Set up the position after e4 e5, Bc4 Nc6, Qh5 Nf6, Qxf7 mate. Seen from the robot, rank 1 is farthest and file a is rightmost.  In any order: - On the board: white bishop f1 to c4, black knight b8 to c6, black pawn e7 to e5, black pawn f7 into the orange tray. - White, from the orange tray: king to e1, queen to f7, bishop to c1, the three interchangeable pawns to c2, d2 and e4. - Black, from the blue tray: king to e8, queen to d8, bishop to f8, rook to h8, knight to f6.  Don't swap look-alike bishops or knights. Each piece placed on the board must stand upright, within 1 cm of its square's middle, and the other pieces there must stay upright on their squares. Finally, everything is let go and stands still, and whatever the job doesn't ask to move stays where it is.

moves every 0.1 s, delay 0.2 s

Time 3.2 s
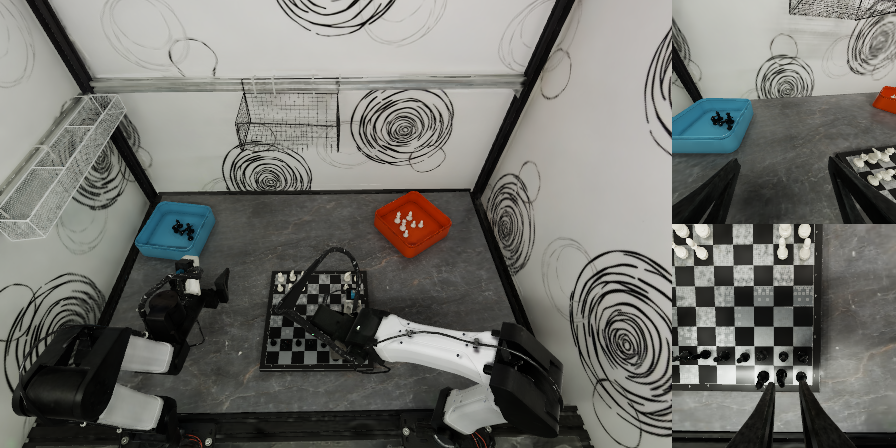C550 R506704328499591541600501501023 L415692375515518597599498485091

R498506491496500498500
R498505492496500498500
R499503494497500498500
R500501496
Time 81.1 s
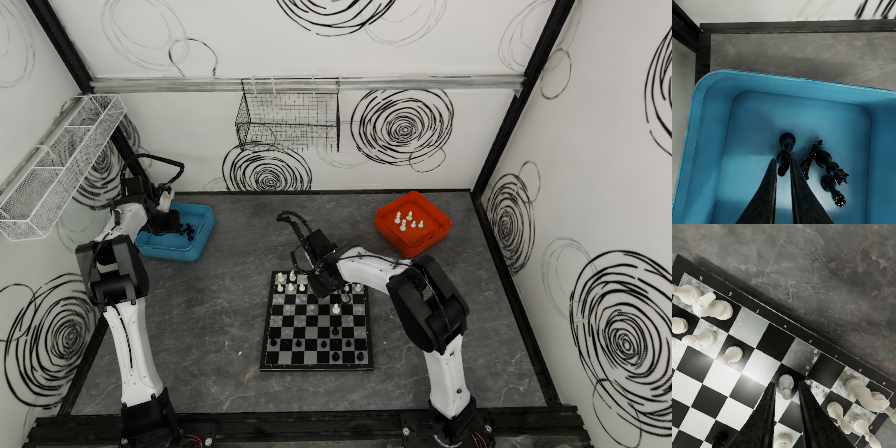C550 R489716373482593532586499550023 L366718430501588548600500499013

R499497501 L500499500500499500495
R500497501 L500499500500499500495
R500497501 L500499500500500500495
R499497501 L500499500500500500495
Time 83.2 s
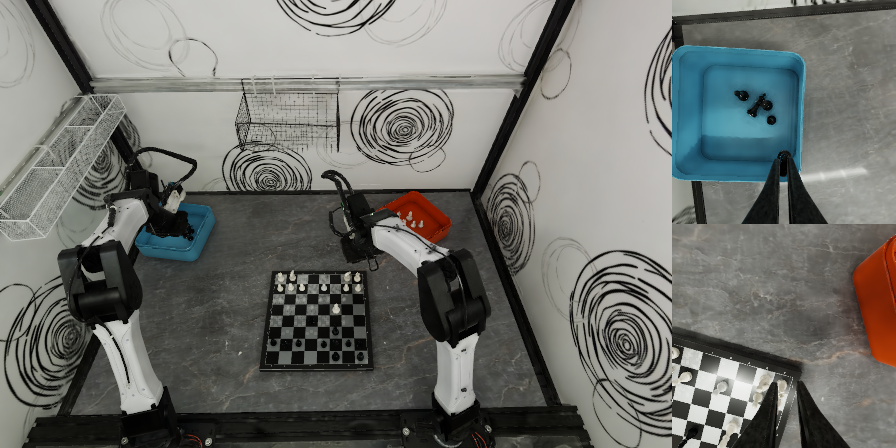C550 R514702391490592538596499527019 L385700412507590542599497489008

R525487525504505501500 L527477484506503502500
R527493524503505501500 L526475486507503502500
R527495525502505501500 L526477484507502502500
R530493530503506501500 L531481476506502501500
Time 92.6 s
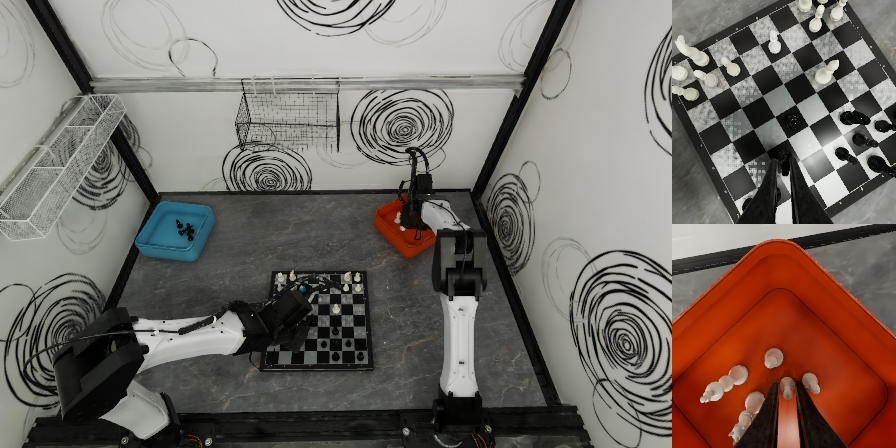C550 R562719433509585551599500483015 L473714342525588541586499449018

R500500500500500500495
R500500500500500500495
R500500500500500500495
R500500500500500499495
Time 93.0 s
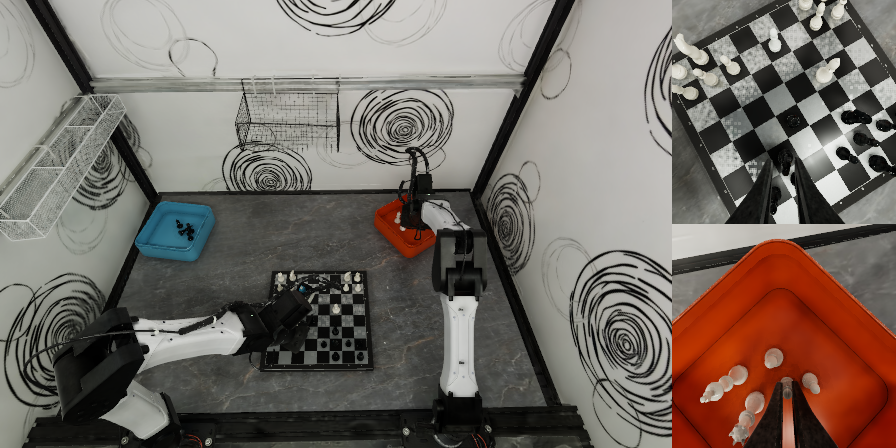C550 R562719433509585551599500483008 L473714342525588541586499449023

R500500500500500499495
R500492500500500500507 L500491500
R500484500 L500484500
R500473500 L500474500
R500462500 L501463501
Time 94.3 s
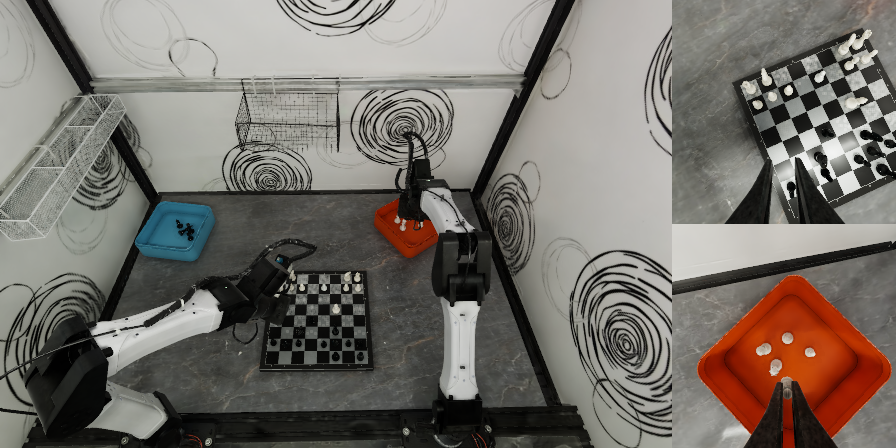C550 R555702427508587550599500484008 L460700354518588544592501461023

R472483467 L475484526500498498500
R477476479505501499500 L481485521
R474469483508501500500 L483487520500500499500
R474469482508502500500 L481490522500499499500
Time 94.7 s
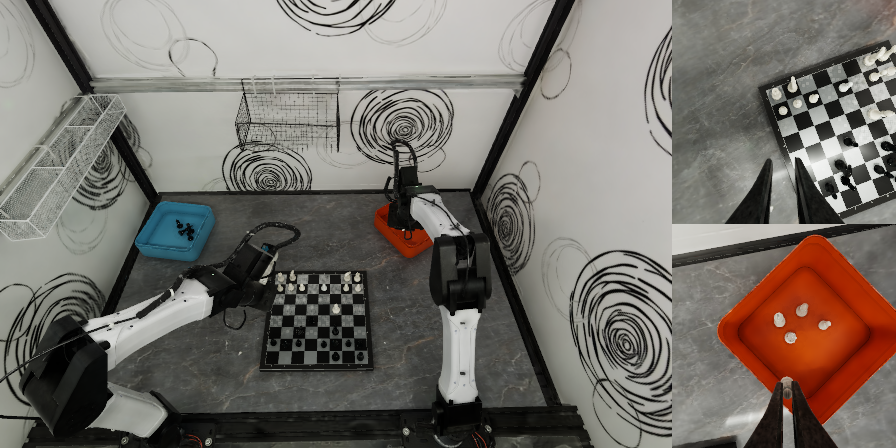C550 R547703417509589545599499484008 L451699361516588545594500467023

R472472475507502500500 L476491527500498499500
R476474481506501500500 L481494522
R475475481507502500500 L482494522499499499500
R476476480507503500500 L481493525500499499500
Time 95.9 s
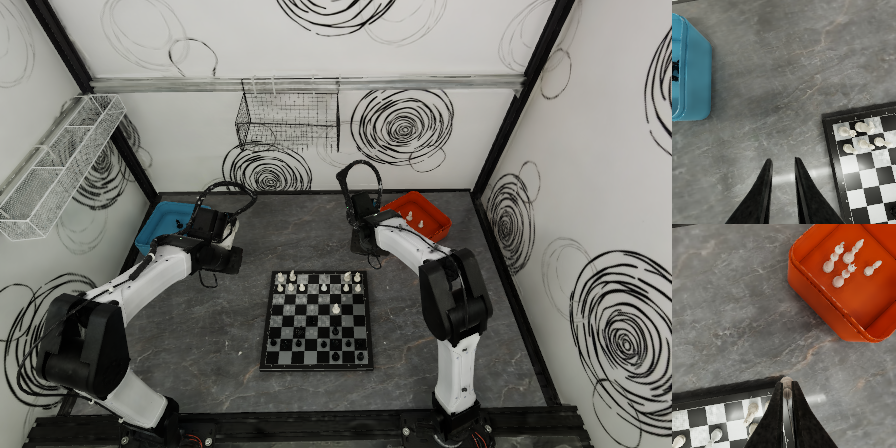C550 R520701395508588547599499485008 L426697383507588547599501484023

R476489472505503499500 L475494530500497499500
R480487478505503500500 L479494524
R480488479505503500500 L479495523500498499500
R481491479506504500500 L478495524500498498500
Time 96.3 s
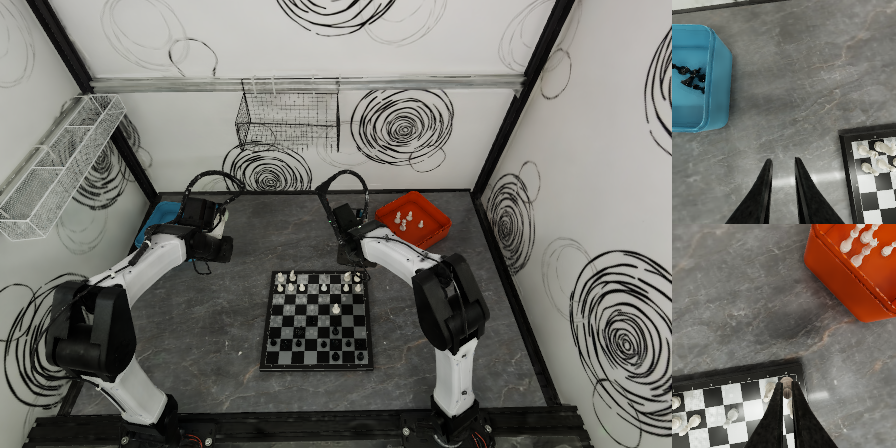C550 R511703387508588547599498485008 L418697391504588548599501490023

R478494475505504500500 L474495530500497498500
R482491481505502500500 L479496522
R485493486505502501500 L479496521499498499500
R490497489505503500500 L479496523499498499500
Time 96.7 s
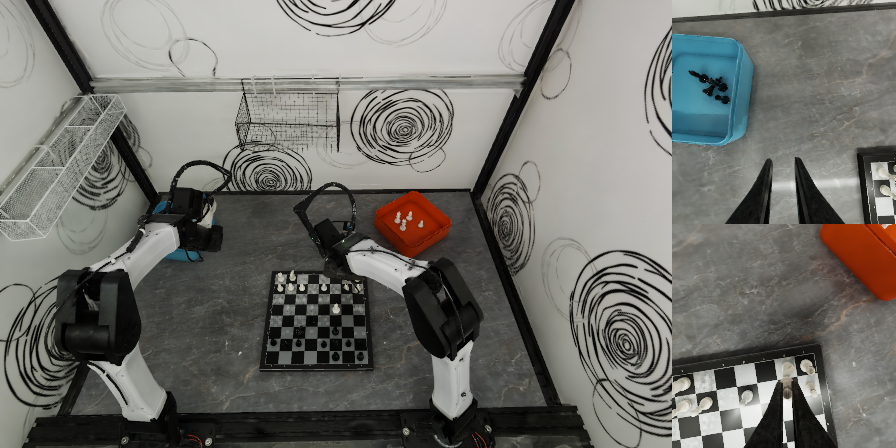C550 R503706379509588547599498485008 L409697399501587549600501496023

R490503487505503500500 L473496530500497498500
R491500490504502499500 L478498521499497498500
R494501493504502499500 L478500519498497498500
R499501498504502499500 L479501521498498498500
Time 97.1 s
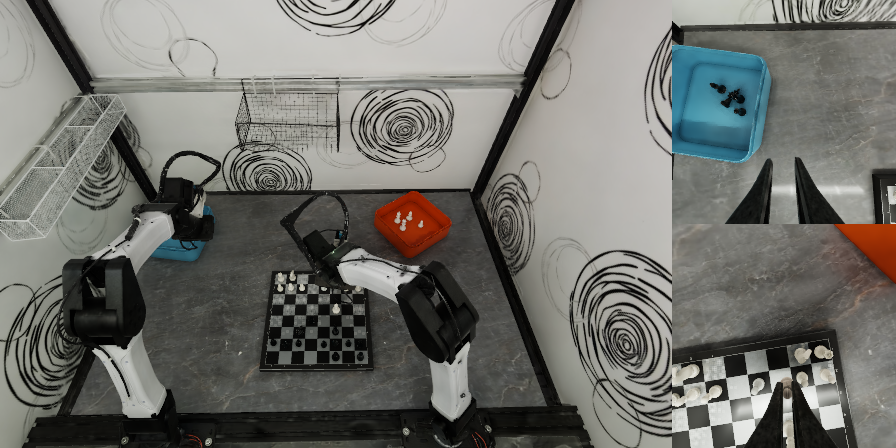C550 R499708374508587548599500484008 L401696407498587549600501502023

R501506499503502498500 L473501529499496499500
R501505498502501498500 L479502520
R500502499502501498500 L477505518499497499500
R501500499502501497500 L477506519499497499500
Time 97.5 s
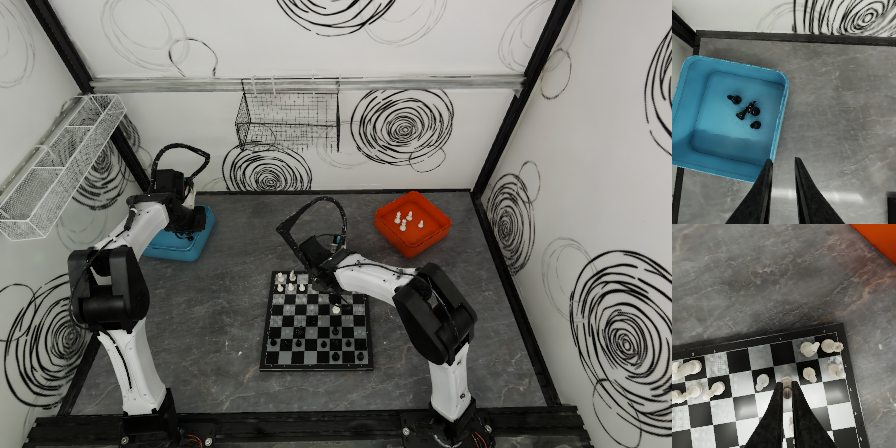C550 R497710373507586550599501483008 L393697415496587549600501507023

R502500499502501497500 L474506525500496499500
R503500498501500496500 L478506519499497499500
R503500498501500496500 L483508513498498499500
R504500498501500496500 L487507511498499499500
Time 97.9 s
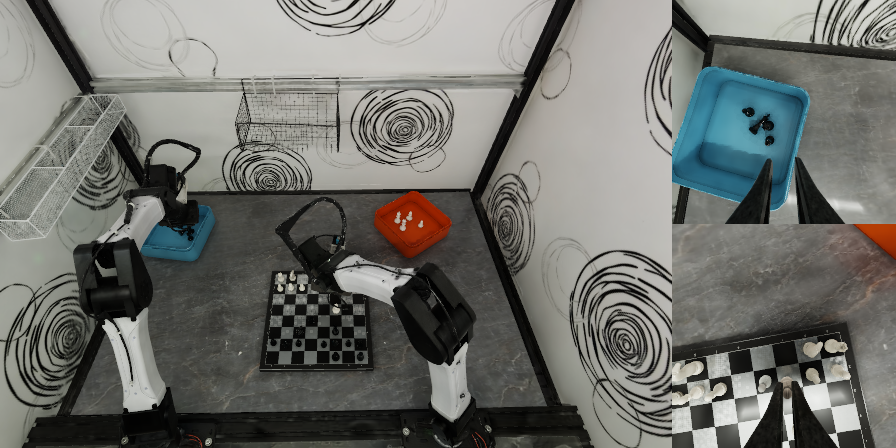C550 R496710373507586550598502483008 L385700422493587549599501512023

R504500498501500496500 L488507512499499499500
R503499498501500496500 L488507510499498499500
R503500498501500496500 L489507507
R503500498501500496500 L493504505
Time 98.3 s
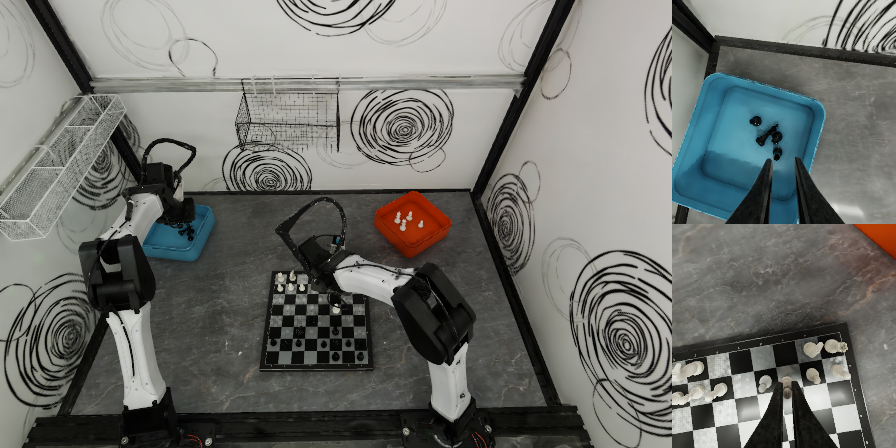C550 R496710373507586550598503483008 L381703426492587548599501515023

R504500498501500496500 L495503504
R503499498501500496500 L495504503
R503499498501500496500 L495505504
R503499498501500496500 L494507505500499498500
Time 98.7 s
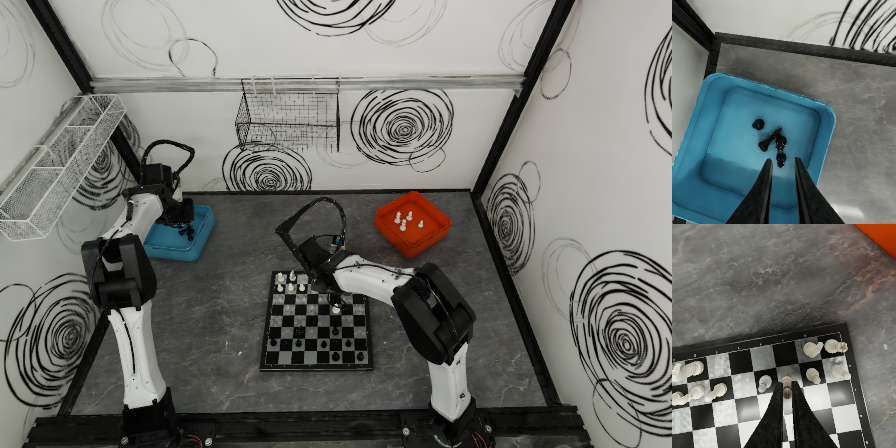C550 R496710373507586550598502483008 L379705427492588547599501516023

R503499498501500496500 L495506506
R503499498501500496500 L496502506
R503500498501500497500 L496498506
R504500498 L497496506
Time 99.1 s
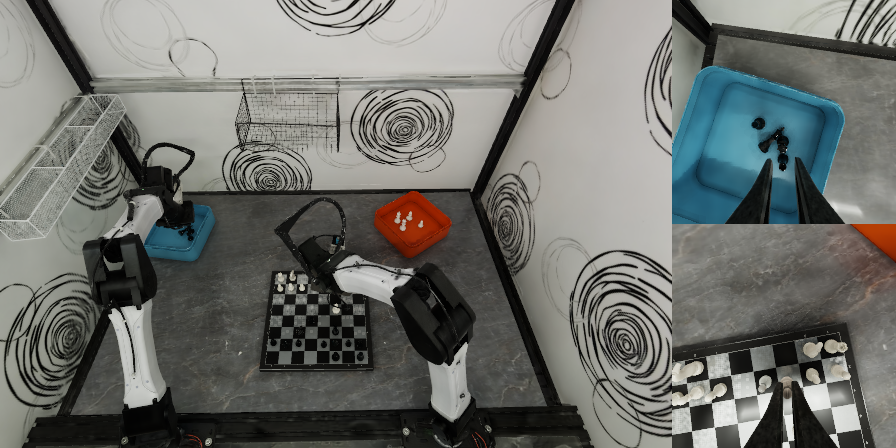C550 R496710373507586551598502483008 L379708427492589546599501516023

R504501498 L497495506
R503501498 L497495506
R503501498 L497495506
R503501498 L497495506
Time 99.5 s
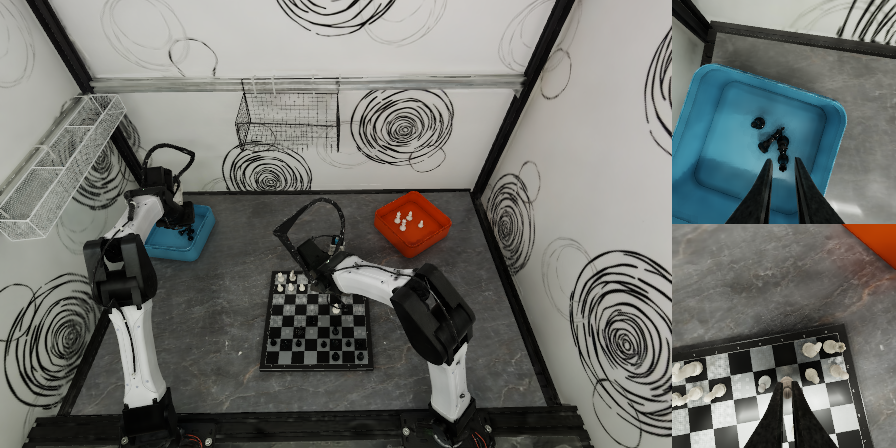C550 R497710373509585552598501483008 L379708427492589545599501516023

R503501498 L496495506
R503501498 L497496506
R502500498 L498498505
R502500499 L499498505
L499499504
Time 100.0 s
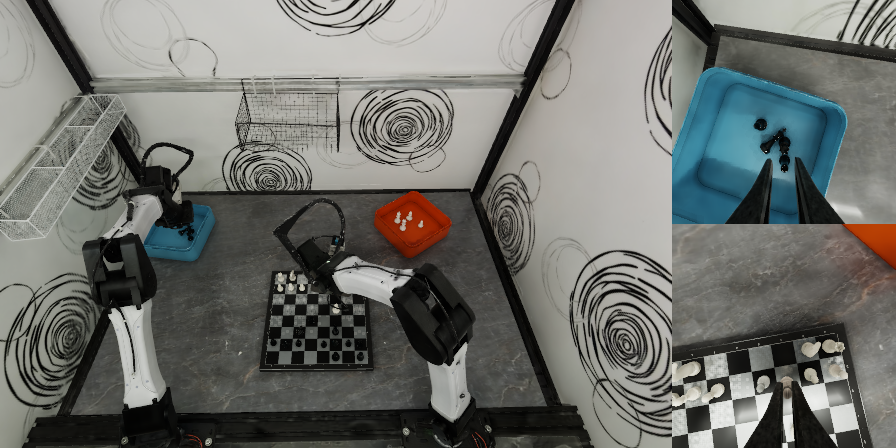C550 R497710373509585552598500483008 L378707427492588546599501517023

L499499504
L499499504
L499499504
L499499504
L499499504
L499499504
L500499504
L500499503
L501499502
hold
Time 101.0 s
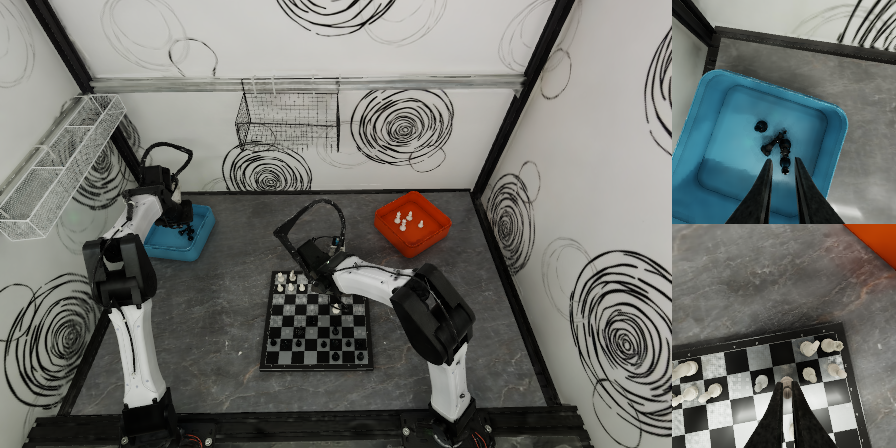C550 R497710373509585551598500483008 L377707428492588547599500517023

hold
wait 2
R500503500 L500506502
R500507500 L500511503
R499508501 L500513503
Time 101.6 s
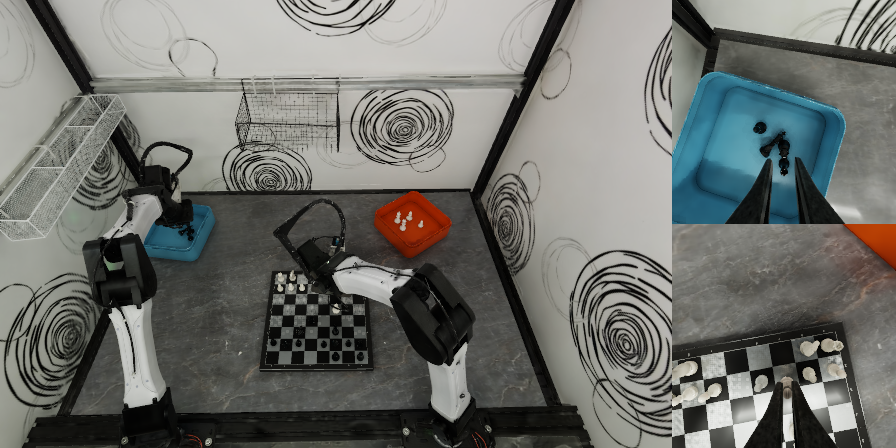C550 R497710373510585551598499483008 L378707428493588547599499517023

R497508503 L501514501
R496508504 L501512500
R496510504 L501513498
R497511503 L501517496
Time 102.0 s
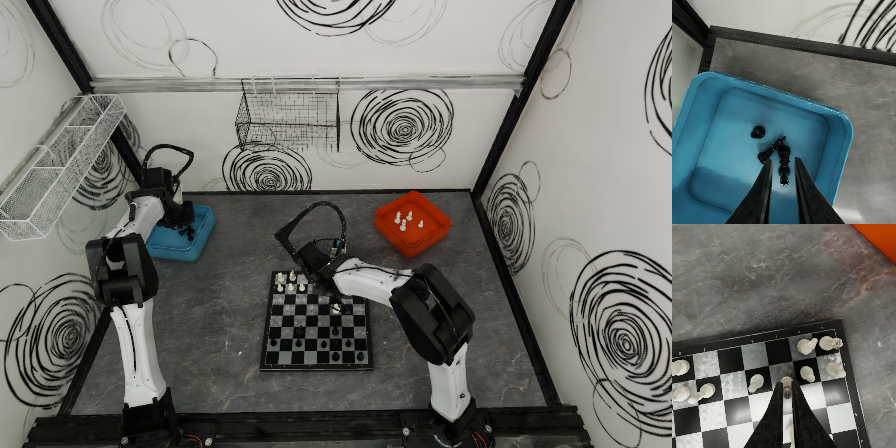C550 R498712372510586551598499483008 L377710430492587548599499517023

R496511503 L502520494
R496510503 L502520494
R496508504 L502517494
R497506503 L502513494
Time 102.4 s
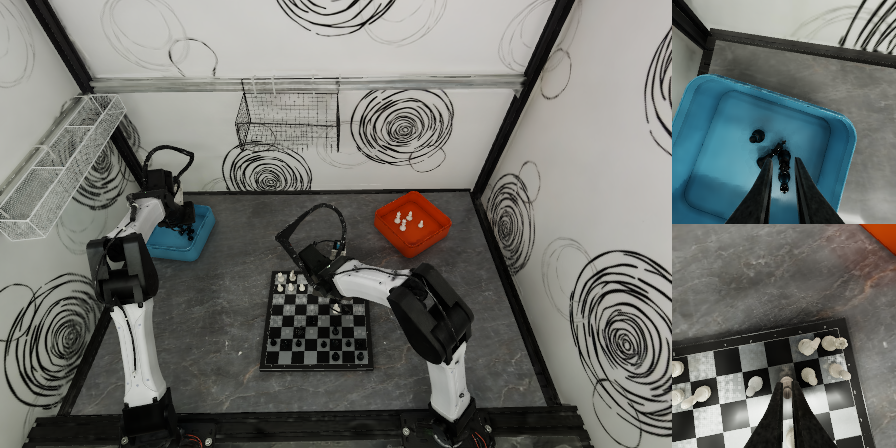C550 R498714372510585551598499483008 L377712431492587549599499517023

R497505503 L502511494
R497505502 L502510494
R497504503 L502510493
R497504503 L502510493
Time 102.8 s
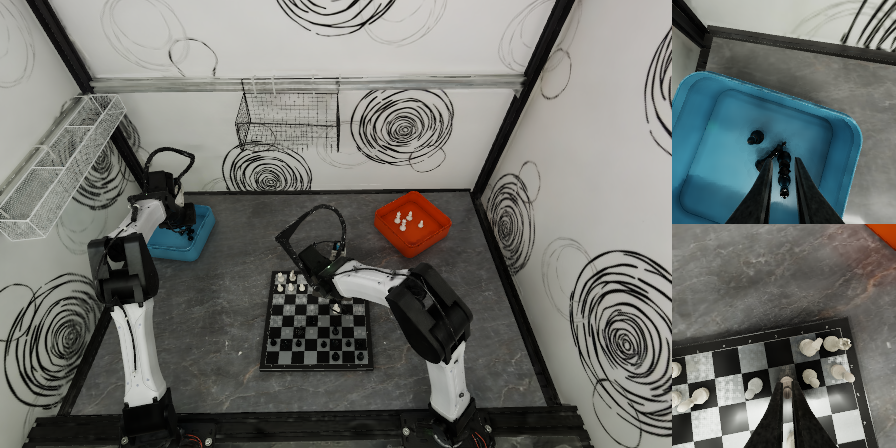C550 R498715372510585551598499483008 L377713431492587549599499517023

R497505502 L502510493
R497504503 L502510493
R497505502 L502510493
R497505502 L502510493
R497504503 L502509494
R497504503 L501505496
R497504502 L501501498
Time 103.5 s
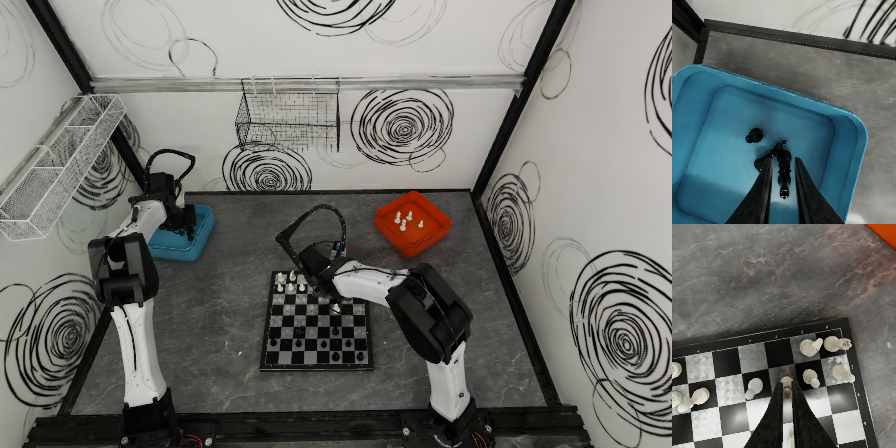C550 R498715372510585551598499483008 L377715430492587548599499517023

R497504502
R497504502
R497504503
R497504503
R497504502
R498503502
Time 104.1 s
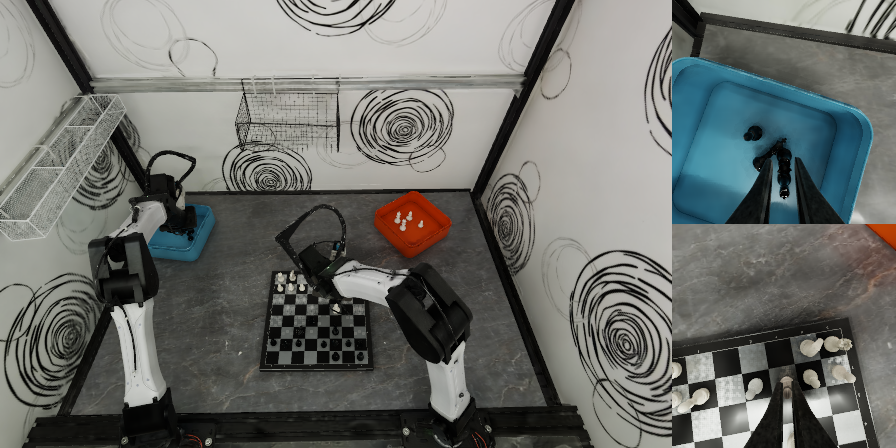C550 R498715372510585551598499483008 L378715429493588547599499517023

R498503502
R498503502
R498503502
R498503502
R498503501
R498502501
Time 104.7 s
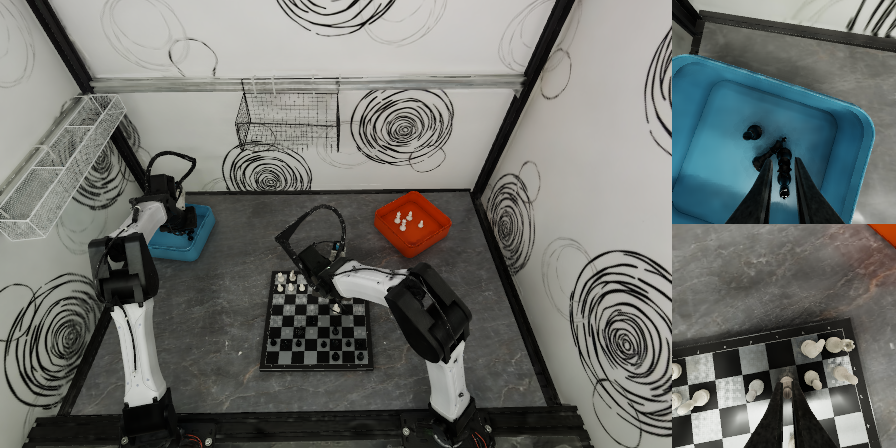C550 R498715372510585551598499483008 L378716429493588547599499517023

R499502501
R499502501
R498502501500500500515 L499499500500500501495
R499502501500500500515 L500499500500500501495
R499502501500500500510 L499499500500500501494
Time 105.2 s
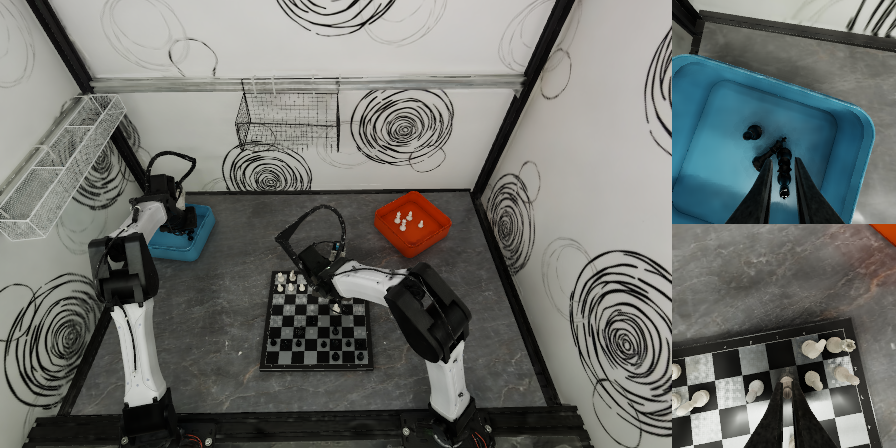C550 R498715373510585551598499483011 L378716429493588547599499517022

R499501501 L499499500500500500494
R499501501 L499498500501500500494
R498501501 L500499500500500500495
R499501501 L500499500500500500495
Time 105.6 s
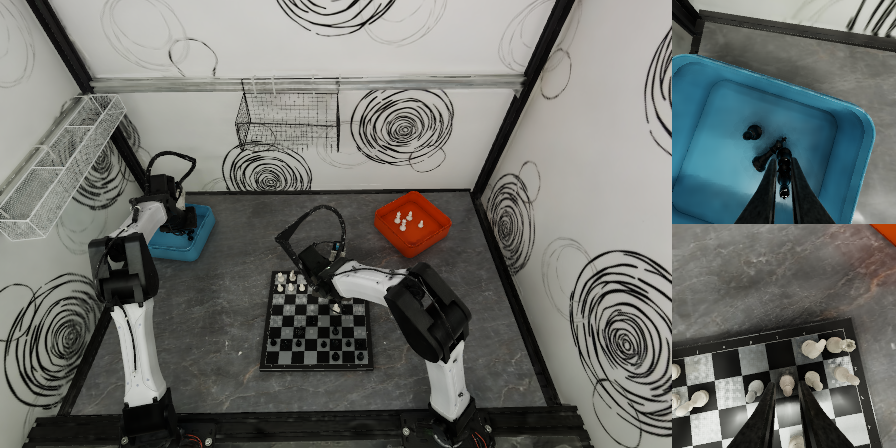C550 R498715372510585551598499483023 L378716429493588547599499517014

R498501501 L500499500500500501495
R499501501 L499499500500500501495
R499494501 L499491500500500500507
R499486501 L499483499
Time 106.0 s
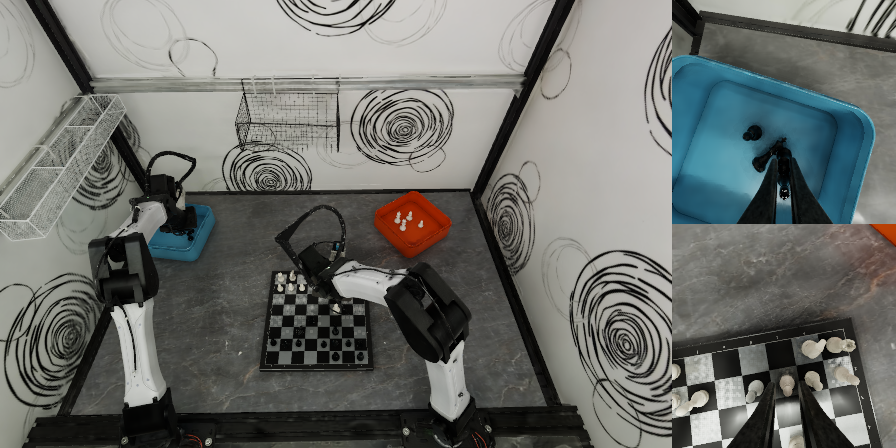C550 R498715372510585551598499483023 L378716429493588547599499517013

R499476501 L500473499
R498465502 L500463499
R507455511501501501500 L502446499
R518449519502503502500 L505435496502501501500
